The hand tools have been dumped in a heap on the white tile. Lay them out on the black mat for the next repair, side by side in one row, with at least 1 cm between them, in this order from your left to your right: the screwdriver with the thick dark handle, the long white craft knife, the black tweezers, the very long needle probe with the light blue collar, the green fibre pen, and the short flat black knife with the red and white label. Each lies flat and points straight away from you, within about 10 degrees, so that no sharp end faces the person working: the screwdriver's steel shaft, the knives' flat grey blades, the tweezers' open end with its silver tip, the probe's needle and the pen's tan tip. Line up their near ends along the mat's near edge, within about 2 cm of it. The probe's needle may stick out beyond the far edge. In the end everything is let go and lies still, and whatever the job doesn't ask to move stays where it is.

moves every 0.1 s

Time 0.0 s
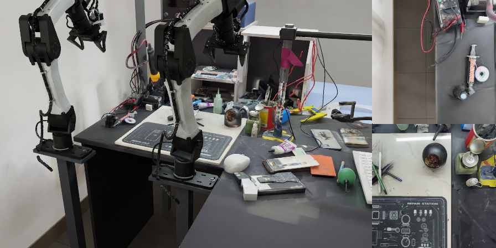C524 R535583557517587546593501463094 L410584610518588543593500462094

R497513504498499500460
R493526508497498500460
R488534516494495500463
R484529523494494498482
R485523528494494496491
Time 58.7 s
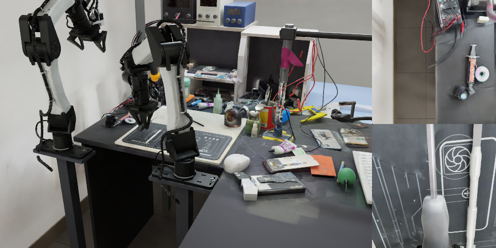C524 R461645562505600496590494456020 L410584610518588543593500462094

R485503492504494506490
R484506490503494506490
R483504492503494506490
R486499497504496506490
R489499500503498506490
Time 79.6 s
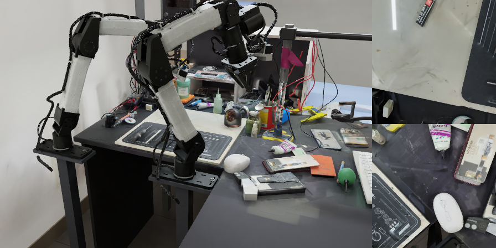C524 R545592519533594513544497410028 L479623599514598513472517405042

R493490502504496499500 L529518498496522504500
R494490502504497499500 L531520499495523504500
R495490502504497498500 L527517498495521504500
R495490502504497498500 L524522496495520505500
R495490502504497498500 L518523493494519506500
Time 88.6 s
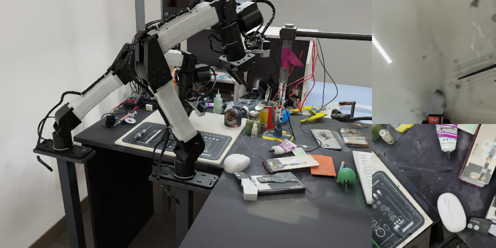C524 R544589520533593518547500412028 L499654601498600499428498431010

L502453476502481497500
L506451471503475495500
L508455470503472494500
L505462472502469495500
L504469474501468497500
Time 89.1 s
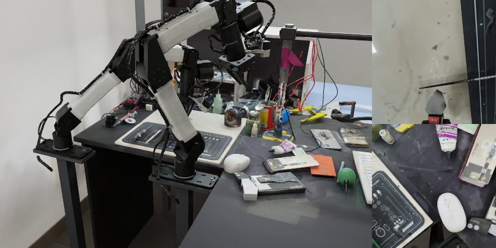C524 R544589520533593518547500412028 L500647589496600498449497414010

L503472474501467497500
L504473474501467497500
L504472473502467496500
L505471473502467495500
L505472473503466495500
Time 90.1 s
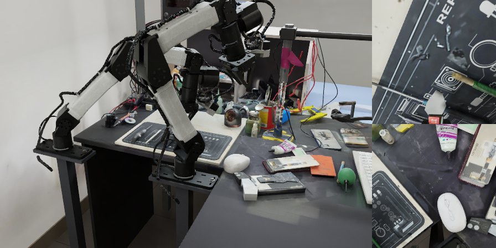C524 R544589520533593518547500412028 L499645567490599498516499401010

L512475475504466491500
L514476475504466490500
L513477475503466490500
L514477475503467489500
L515477475503467489500
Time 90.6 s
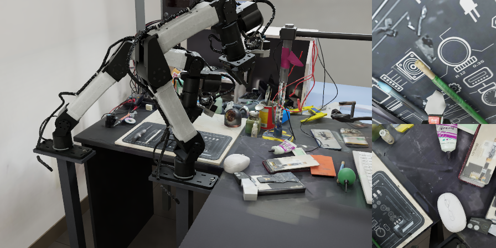C524 R544589520533593518547500412028 L500645556489599499548505413010

L515478474503467489500
L515479473502466489500
L515480473502466490500
L515480473502466489500
L516483471501466489500
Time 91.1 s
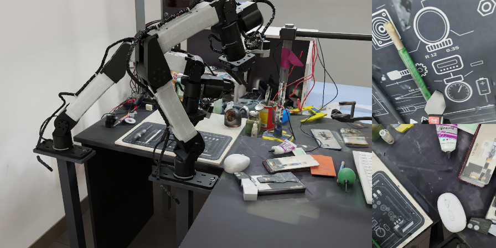C524 R544589520533593518547500412028 L501646546489599500575508435010

L517486469501466489500
L517493473501471490500
L517499479500477490500
L515504485500482491500
L514503490499486492500
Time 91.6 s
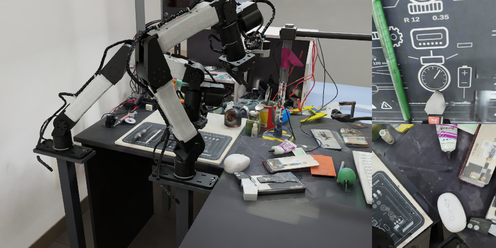C524 R544589520533593518547500412028 L502649537491600501589509456010

L516501493499490491500
L516500494499493491500
L514501495499495492500
L514500495499497493500
L514499495499497493500
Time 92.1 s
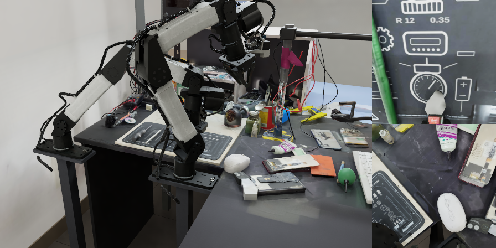C524 R544589520533593518547500412028 L503653537493600501592507461010

L514500495499498493500
L513503495499498494500
L512502495499498495500
L511500496499497495500
L510500496499497495500
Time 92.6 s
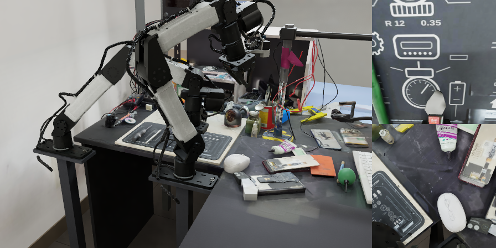C524 R544589520533593518547500412028 L503654537495600501592505461010

L510500496499498495500
L510499496499498496500
L510499496499498496500
L510499496499498496500
L510499496499498496500
L510499496499498496500
L510499496499498496500
L509499496499498496500
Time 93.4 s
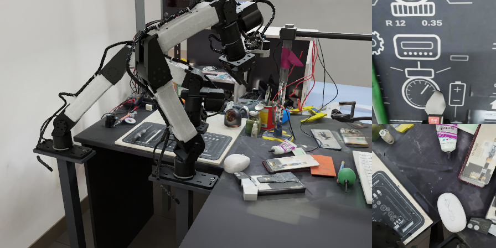C524 R544589520533593518547500412028 L504654537495600501592505462010

L509499497499499496500
L508499497500500496500
L507499498500500497500
L507499498499500497500
L507499497499501497500
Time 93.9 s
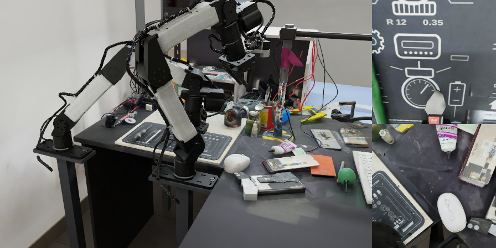C524 R544589520533593518547500412028 L504654537495600501593505463010

L507499498499501497500
L507499498500501497500
L507499498500501497500
L507499498500501497500
L507499498499501497500
L507499498499501497500
L507499498499501497500
L507499498500501497500
L507499498500501497500
L506499498
L504499499
L503499500
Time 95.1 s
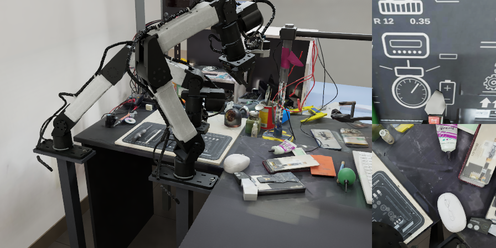C524 R544589520533593518547500412028 L505654536497600502593503463010

L502499500
hold
hold
hold
L500498501500500500526
L499497501500500500526
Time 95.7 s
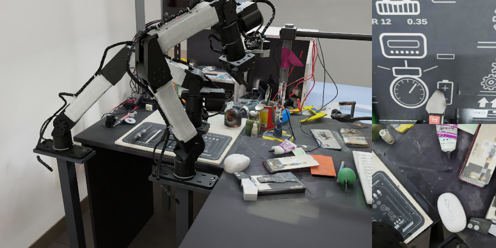C524 R544589520533593518547500412028 L505654536498600502593503463018

L499486501499500499517
L499475501
L492458503501500500500
L484444507504500500500
L466444513510499500500
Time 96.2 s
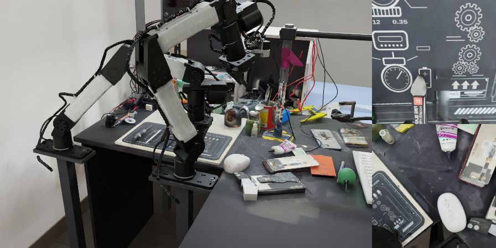C524 R544589520533593518547500412028 L508647535502600501593498462035

L453442519516499498500
L447443525521499495500
L450450528523499493500
L465465526519498494500
L473475525518498494500
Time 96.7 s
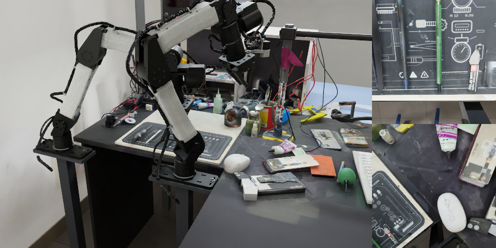C524 R544589520533593518547500412028 L493632539507598519592501461035

L477479524516498493500
L475479523516498494500
L479475521514498492500
L486476518511498493500
L485480517510498494500
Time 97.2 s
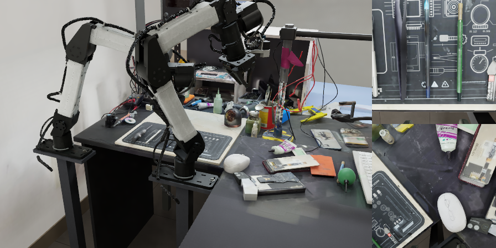C524 R544589520533593518547500412028 L487630543511595531592502461035

L485482516510498495500
L483483515509499496500
L484481514509499495500
L485481515509499495500
L484482515509499495500
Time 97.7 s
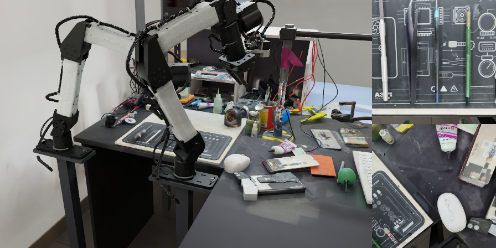C524 R544589520533593518547500412028 L484629545513592536592502461035

L487483514508498496500
L489484512506498497500
L491485511505498497500
L491485510505499497500
L491485510505499497500
L491486510505499497500
L490486510505499497500
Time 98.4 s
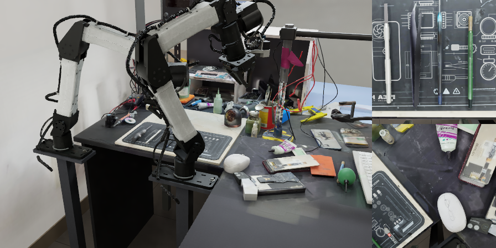C524 R544589520533593518547500412028 L483628546514592538592502461035

L490486510505499498500
L490485510505499498500
L490485510505499498500
L490485510505499498500
L490485510505499498500
L490485510504499498500
L490485510504499498500
L491487509504499498500
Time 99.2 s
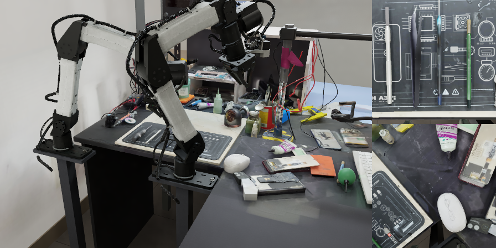C524 R544589520533593518547500412028 L483627546516591538592500461035

L491491509504499499500
L491493508504499500500
L491493508503499500500
L491492507503499500500
L491492507503499500500
L491492507503499500500
L492492507503499500500
L492492507503499500500
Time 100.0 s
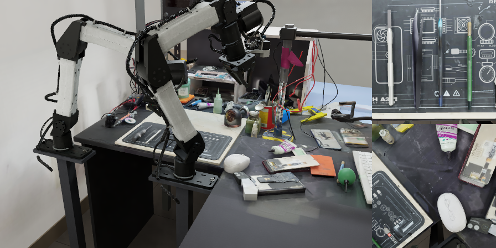C524 R544589520533593518547500412028 L483626547516590539592500461035

L492493507
L492494506
L492495506
L492495506
L492495505
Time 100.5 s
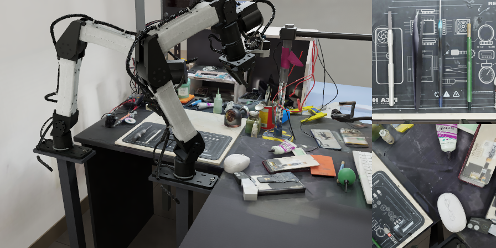C524 R544589520533593518547500412028 L483626547516590540592500462035

L492495505
L492495506
L492495506
L492495505
L492495506
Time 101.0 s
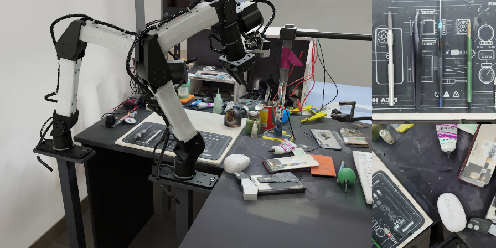C524 R544589520533593518547500412028 L483626547516590540592500462035

L492495505
L492495505
L492495506
L492495505
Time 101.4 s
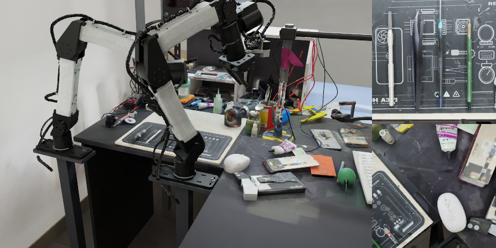C524 R544589520533593518547500412028 L483626547516590540592500462035

done
